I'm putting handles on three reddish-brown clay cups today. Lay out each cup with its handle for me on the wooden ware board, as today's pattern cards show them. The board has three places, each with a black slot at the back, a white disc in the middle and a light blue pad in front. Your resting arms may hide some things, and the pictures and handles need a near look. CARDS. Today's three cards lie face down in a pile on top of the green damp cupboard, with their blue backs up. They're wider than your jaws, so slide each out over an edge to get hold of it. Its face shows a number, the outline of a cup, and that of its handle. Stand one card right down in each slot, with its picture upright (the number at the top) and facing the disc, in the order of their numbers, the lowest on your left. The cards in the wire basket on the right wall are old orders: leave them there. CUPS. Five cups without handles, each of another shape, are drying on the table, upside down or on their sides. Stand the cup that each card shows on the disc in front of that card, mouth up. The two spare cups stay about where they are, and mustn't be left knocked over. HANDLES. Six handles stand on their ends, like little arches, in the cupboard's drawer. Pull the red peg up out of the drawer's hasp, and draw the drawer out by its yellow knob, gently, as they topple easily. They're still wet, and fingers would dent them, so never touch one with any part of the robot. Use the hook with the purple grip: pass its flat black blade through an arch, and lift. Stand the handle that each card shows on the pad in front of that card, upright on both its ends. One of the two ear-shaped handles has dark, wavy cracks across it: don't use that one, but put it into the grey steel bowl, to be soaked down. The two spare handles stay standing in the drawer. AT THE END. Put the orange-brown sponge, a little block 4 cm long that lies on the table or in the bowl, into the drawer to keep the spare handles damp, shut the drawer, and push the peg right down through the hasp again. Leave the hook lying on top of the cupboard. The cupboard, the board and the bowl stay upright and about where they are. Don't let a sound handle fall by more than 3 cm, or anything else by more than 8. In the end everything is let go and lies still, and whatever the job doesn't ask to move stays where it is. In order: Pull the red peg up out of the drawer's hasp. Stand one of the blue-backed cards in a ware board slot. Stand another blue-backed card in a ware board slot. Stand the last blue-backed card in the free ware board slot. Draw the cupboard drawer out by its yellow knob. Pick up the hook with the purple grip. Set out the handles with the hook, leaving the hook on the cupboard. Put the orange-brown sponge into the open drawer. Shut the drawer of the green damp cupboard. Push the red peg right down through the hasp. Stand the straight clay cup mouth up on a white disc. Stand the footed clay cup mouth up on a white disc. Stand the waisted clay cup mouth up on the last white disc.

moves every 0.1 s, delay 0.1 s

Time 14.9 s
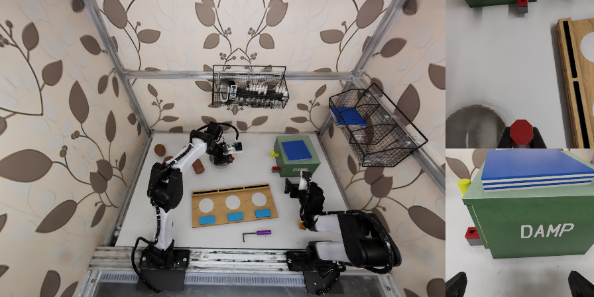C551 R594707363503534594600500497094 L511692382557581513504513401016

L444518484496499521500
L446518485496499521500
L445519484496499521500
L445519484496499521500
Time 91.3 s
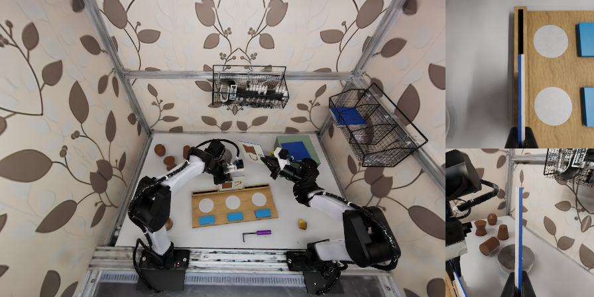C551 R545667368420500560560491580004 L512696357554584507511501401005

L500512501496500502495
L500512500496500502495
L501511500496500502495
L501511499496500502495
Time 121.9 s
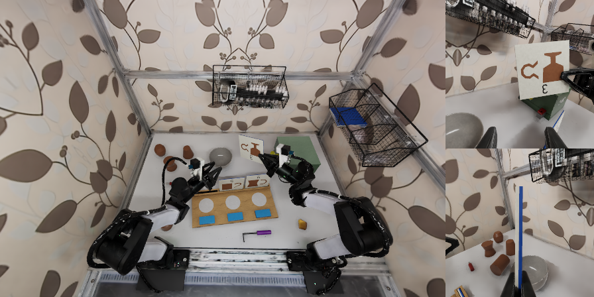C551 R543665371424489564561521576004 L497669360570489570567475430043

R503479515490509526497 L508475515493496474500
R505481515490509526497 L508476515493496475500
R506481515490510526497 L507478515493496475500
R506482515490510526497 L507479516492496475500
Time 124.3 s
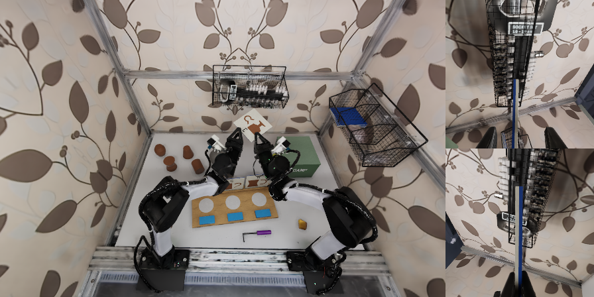C551 R539647386475473593503596528004 L520645389528471592495404472043

R501502502 L509505510499502502500
L510503509500503502500
L510503508500504502500
L510502508500504502500
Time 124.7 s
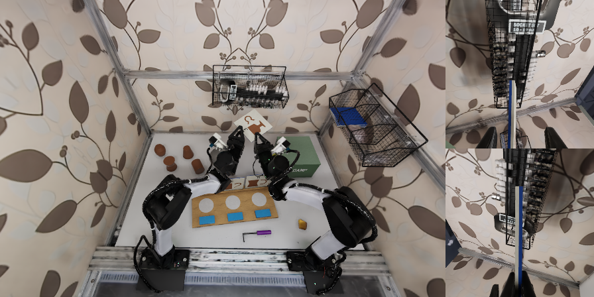C551 R539648387476475594503596527004 L522645391528471591494404472043

L508503507500503502500
L506504506499503503500
L504506505499502503500
L503506504499502503500
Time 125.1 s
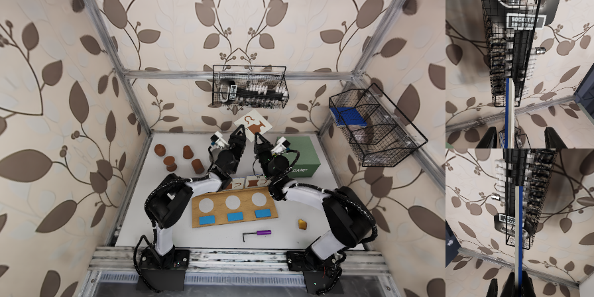C551 R539648387476475594504596527004 L524645392530471591494404471043

L502505504
L502505504
L502504503
L502503502
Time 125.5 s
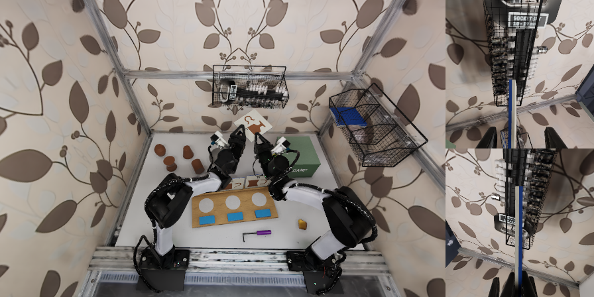C551 R539648387476475594504596527004 L524645393531471591495404472043

L502501500
hold
hold
hold
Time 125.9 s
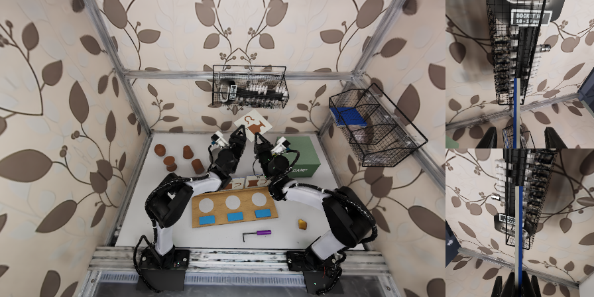C551 R539648387476475594504596527004 L524646393532472590495404472043

L500501500500500500460
L500503501500500499460
L500503501500500500478
hold
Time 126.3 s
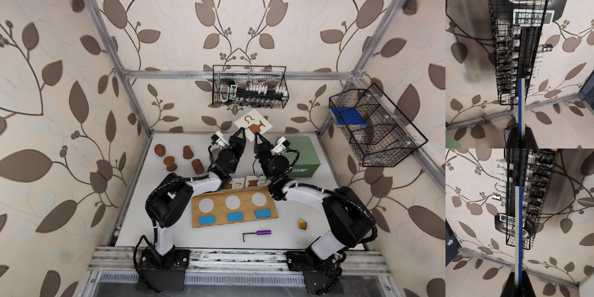C551 R539648387476475594504596527004 L524647393532473591496404473005

hold
L500499499501500499496
R500500499500500500540 L500499499
R500500499500500500540
R500500499500500500540
R500500499500500500518 L498495498
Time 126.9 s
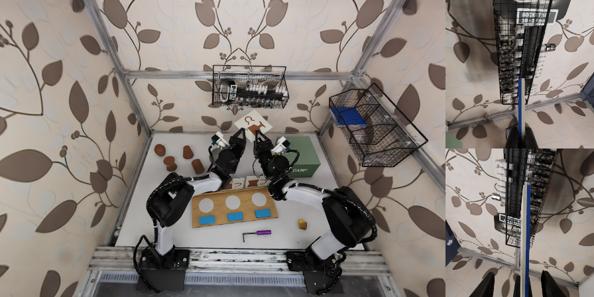C551 R540648387476475594504596527046 L525648394533474591497404473005

R500500499500500500510 L498494498
L498495498
L499496499
L499497499
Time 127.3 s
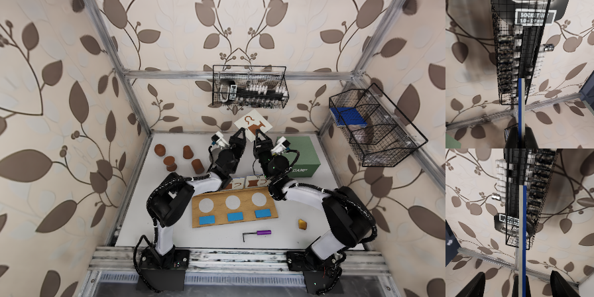C551 R540648387476475594504596527060 L525647393532473591496404472005

L499498499
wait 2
R506498486502500499500
R511497473504501498500
R515508468500498491500 L496497496502502504495
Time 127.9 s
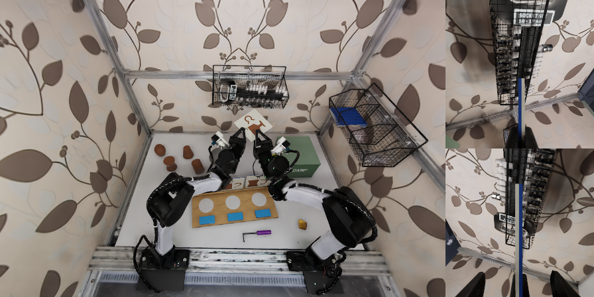C551 R540649385476475594505596527060 L525647393532472590495404472005

R516515471496496486500 L493496492504505509495
R515511483494494481500 L488502494505508515495
R511511494492492476500 L485504496506511519495
R511515501489492473500 L483506499507514522495
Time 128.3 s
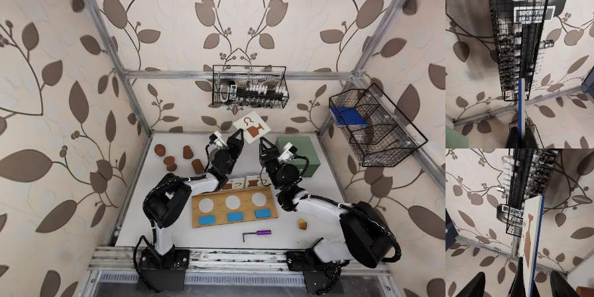C551 R544648376470478593513595527060 L522648393539473588502405470005

R508521502487492472500 L484510499507516524495
R507521501487491472500 L486513498507517525495
R508520500488491472500 L488514497507518525495
R510520499488492472500 L489507497508518524495
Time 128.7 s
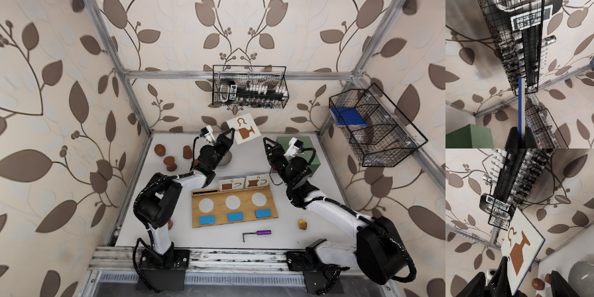C551 R549651377461495592535592520060 L513650396554477581517409463005

R511518498488492473500 L488500497510518523495
R510524500486492473500 L488510500508518523495
R511530502485492474500 L489519503506518524495
R508528501487494480500 L495515501504514518495
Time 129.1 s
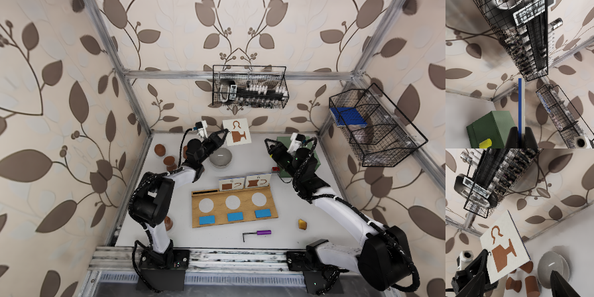C551 R552654377456514589555582514060 L506654398569485570529416453005

R509527500487494480500 L495517500503514518495
R511525499487493478500 L493520500503515520495
R516520500488493476500 L487520501504515522495
R518518499488493475500 L484521502505515523495
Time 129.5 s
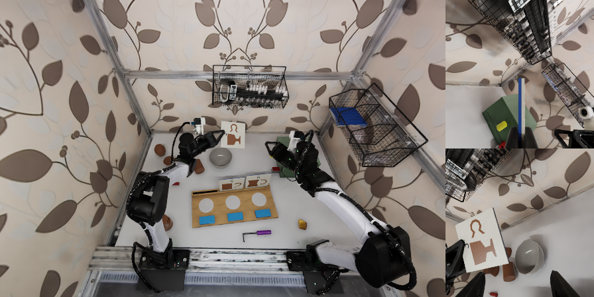C551 R555659378456531584570571510060 L502656398580494560536425444005

R520521499487495474500 L488525497504516523495
R523524499486496472500 L491528493503517523496
R524524498485496472500 L492530491502517523495
R525523497485496472500 L491530490501516523495
